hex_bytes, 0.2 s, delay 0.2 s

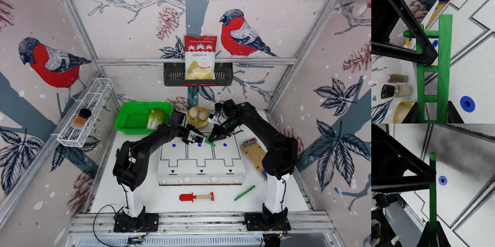R 135 682 463, -62 77 -16, 70 64 32, 7. L 81 707 500, 83 53 14, -31 67 -67, 33. Camera 878, 0 76 65, 100 0 0

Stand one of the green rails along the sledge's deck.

800800800800800800A278028108067F281480EFFF
